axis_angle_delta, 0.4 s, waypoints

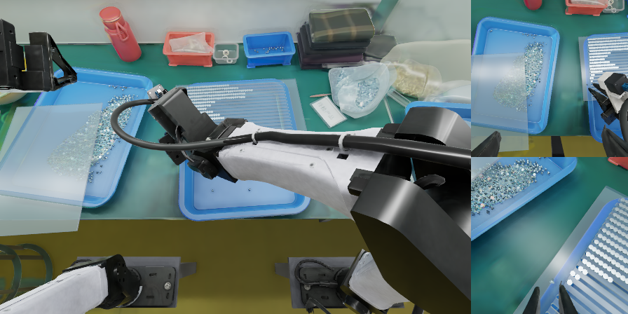R 315 138 79, 52 47 -71, 66 -75 -1, 15. L 276 275 311, 49 0 -87, 1 -100 1, 92. Camera 50 1 552, 40 0 -91, 0 -100 0

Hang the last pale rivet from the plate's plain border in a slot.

right position: 1.2 0.8 0.2; rotation: 0.03 -0.11 -0.99 12.7; gripper: 1.5
left position: 0.0 0.0 0.0; rotation: -0.11 -0.94 -0.31 0.1
